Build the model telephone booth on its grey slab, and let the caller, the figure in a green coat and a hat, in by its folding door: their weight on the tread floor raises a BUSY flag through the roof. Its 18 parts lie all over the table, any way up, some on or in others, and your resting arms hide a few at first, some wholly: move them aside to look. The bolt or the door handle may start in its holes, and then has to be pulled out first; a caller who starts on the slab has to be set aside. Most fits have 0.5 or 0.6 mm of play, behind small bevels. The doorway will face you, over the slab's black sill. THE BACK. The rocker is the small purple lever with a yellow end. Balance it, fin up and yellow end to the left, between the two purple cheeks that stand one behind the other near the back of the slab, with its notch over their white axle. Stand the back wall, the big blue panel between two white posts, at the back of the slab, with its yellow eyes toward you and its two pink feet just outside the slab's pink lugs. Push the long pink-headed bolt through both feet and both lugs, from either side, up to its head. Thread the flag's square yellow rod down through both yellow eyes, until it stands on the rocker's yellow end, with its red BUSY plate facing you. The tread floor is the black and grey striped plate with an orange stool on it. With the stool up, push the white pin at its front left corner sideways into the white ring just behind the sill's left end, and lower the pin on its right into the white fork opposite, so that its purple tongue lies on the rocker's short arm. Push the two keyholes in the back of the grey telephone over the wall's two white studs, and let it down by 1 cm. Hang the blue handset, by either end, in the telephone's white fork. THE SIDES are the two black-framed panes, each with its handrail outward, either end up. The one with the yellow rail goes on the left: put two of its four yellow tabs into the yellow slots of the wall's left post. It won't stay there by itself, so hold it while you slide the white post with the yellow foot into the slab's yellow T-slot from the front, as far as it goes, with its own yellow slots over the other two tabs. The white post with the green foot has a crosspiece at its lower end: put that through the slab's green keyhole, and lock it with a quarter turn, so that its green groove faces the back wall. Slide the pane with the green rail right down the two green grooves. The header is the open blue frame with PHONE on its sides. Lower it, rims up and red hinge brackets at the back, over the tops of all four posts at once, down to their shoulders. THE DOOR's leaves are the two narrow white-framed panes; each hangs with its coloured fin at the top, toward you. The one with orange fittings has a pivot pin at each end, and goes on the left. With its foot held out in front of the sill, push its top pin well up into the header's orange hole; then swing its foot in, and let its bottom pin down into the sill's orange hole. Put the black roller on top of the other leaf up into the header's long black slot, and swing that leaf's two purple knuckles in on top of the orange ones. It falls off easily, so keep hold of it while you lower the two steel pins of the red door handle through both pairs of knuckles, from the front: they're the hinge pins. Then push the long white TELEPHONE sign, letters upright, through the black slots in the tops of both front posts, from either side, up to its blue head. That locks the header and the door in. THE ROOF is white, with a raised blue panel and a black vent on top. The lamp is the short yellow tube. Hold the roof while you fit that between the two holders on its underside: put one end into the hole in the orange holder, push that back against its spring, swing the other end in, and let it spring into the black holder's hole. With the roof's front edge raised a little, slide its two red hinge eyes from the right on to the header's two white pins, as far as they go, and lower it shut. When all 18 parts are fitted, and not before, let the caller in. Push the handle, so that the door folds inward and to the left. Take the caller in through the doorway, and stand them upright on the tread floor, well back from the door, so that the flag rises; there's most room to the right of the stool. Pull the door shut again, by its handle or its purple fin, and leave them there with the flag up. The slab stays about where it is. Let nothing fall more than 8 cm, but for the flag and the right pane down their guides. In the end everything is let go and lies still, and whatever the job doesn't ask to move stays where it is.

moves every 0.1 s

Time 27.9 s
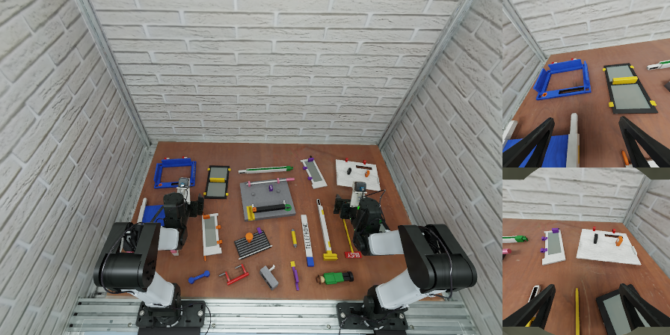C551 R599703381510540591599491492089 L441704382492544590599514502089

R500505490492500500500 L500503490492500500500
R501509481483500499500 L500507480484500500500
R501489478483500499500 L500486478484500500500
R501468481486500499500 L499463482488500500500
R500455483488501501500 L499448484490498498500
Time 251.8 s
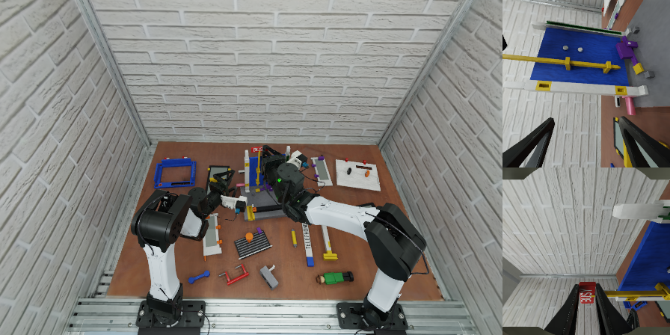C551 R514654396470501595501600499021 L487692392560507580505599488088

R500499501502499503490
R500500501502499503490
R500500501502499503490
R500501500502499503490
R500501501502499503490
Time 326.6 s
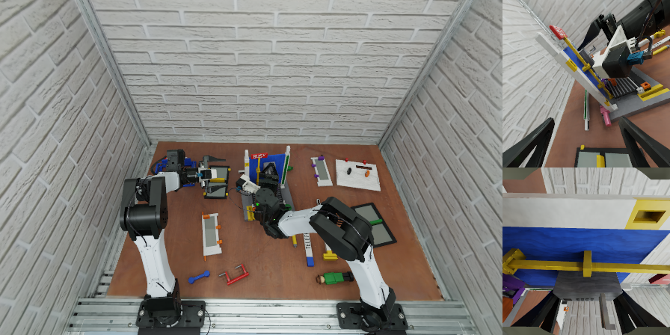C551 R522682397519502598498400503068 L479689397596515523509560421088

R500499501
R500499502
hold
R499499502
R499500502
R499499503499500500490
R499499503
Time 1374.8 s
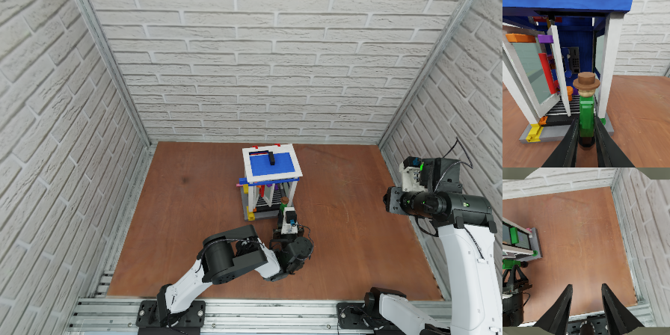C551 R606652347507583556599500487039 L533699363492506600600500508019

L499492514506500500490
L498498518505500501490
L499508521503501503490
L501517521500502504490
L501519522499503505490
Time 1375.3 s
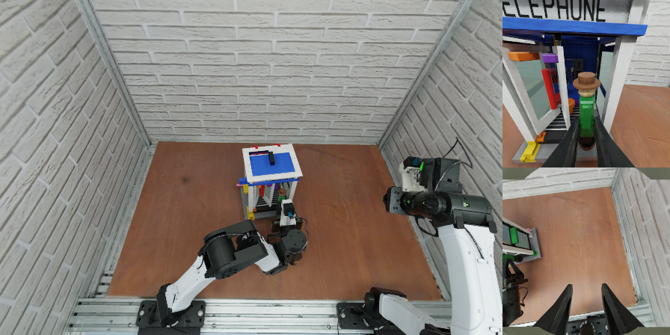C551 R606652347507583556599500487039 L531694369489500599599496511019

L502517522499504504490
L503517521499504504490
L503518520499504505490
L503518520498504505490
L503519519498503505490
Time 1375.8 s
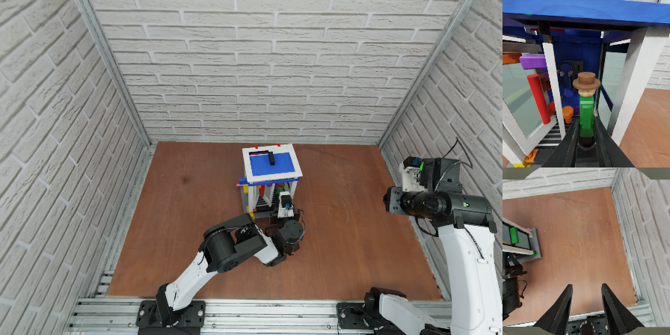C551 R606652347507583556599500487039 L530694377489499599599496511019

L502518519498503505490
L503519518498503505490
L503520513498503505490
L503520512498503505490
L504520511498503505490
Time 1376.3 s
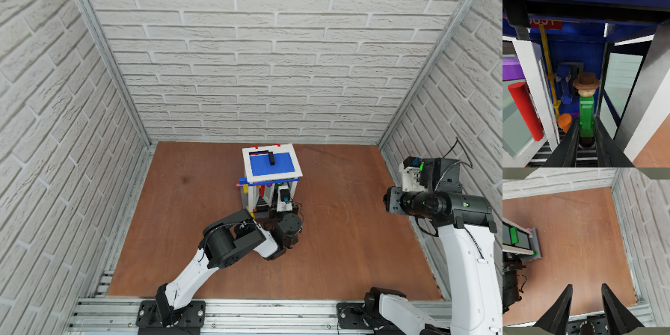C551 R606652347507583556599500487039 L529694382489499599599495511019

L503520510498503505490
L502520511498503505490
L501520511498502505490
L502520511498502505490
L503519508498502505490
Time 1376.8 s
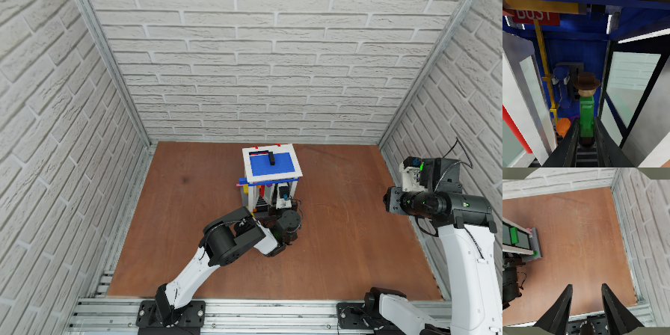C551 R606652347507583556599500487039 L529694385488499599599495512019

L503519505498503505490
L504519503498503505490
L504519503498503505490
L503519503498503505490
L502516503499502504490
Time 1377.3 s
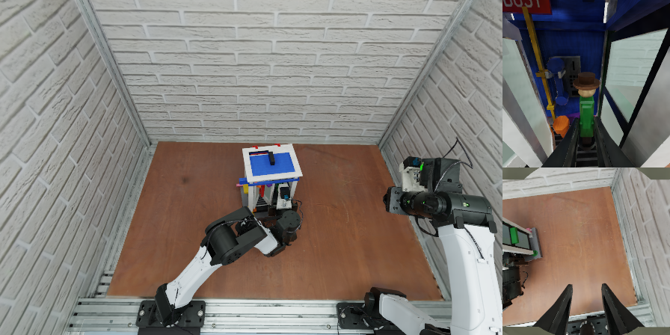C551 R606652347507583556599500487039 L529698385490501599599499510019

L501508502
hold
L501495501
L500495500
L500497500
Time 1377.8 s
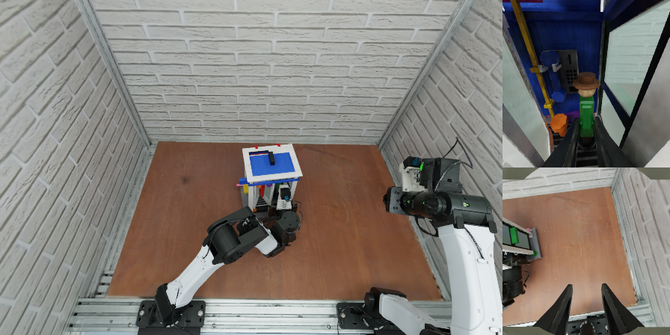C551 R606652347507583556599500487039 L530699386491501600600501509019

hold
hold
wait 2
L499502500
L499505500
L500507501
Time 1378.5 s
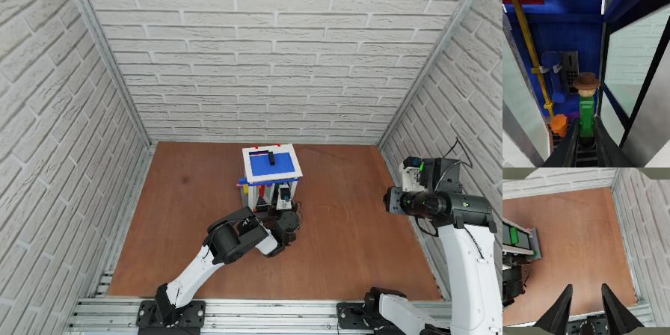C551 R606652347507583556599500487039 L530699386491500600600500509019

L500509501
L500509500
L499508500
L499507500
L499509500
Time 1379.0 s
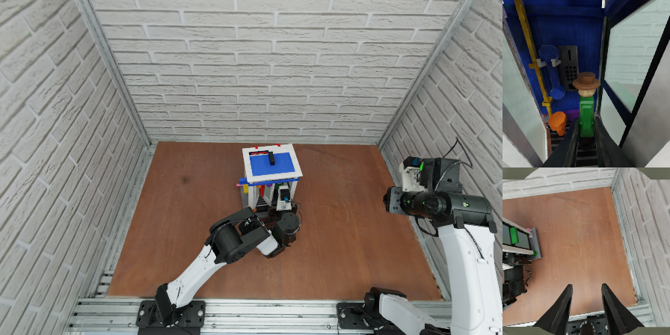C551 R606652347507583556599500487039 L530700386491499600600499509019

L499509500
L499508500
L498507500
L498506500
L498506500
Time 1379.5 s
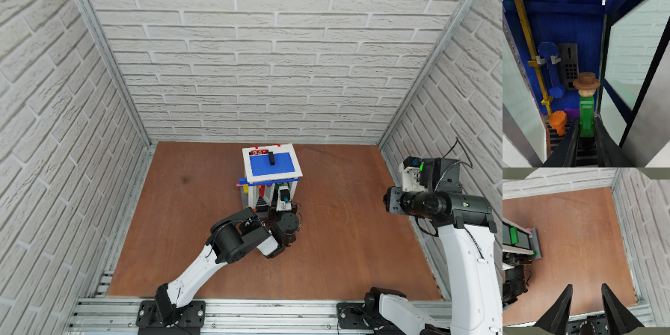C551 R606652347507583556599500487039 L530701386491499600600498509019

L498506500
L498506500
L499505500
L499504500
L499504500
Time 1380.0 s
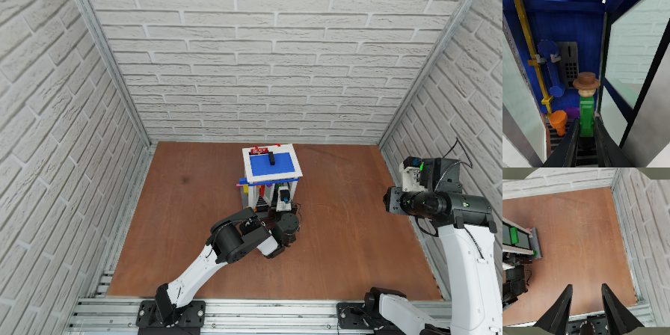C551 R606652347507583556599500487039 L530701386491499600600499509019

L499504500
L499504500
L499504500
L499504500
L499504500
L499503499
L499503500
L499503500
L499503500
L499503500
L499503499
L499503499
L499503499
L499503500
L499503500
L500502499
L500501499500500500490
L500500499500500500514
L500500499500500500507
hold
L502498499
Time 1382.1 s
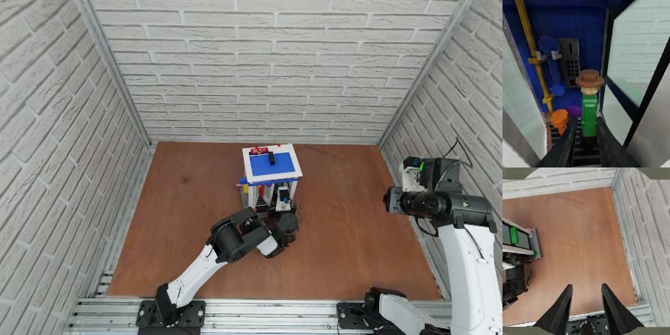C551 R606652347507583556599500487039 L529702386490500599599500510026

L503497499
L503497499
L502497499
L502497499
L502497499
L501497492501499498500
L499496487501498498500
L498496480501497498500
L498496473501497498500
L499493470501497497500
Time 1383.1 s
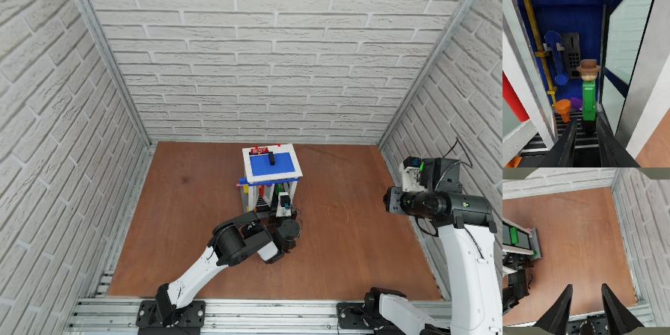C551 R606652347507583556599500487039 L529704382490501599599502510025

L499489471502497496500
L499485472502497495500
L500481473503497494500
L499479482503497493500
L500477484503497493500
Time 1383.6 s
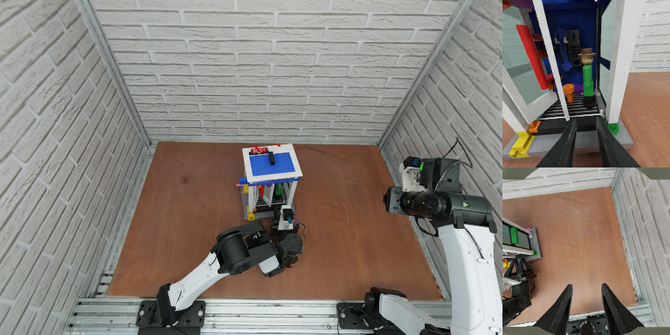C551 R606652347507583556599500487039 L530707370490502599599505510025

L499478485503497493500
L499479484503498493500
L500480487503498494500
L501481489502499494500
L502480491502499494500
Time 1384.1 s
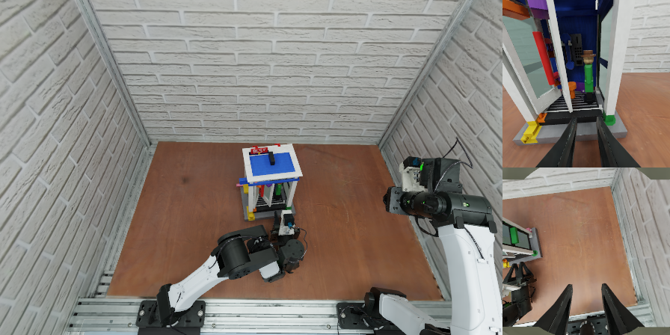C551 R606652347507583556599500487039 L531707365489501599599504511025

L502481491502500494500
L503482490502500495500
L503484490502501496500
L503483492502500495500
L502482495502500495500
